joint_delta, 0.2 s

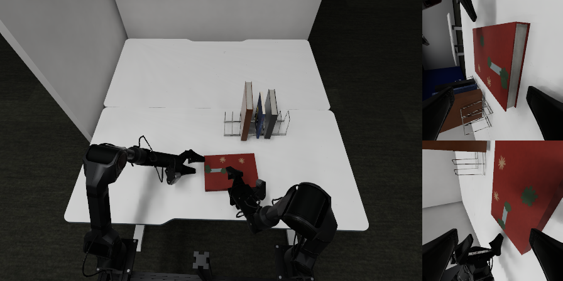R joints 59 101 -16 38 -55 88, 263 -87 104, 81 37 -45, -44 -10 -89, 98. L joints -10 125 -56 87 -61 61, 337 48 73, 9 -90 -42, -5 42 -91, 98. Camera -119 -43 964, 55 4 -84, 4 -100 -2

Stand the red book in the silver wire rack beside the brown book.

R506515510485481544501 L491508484501495497501
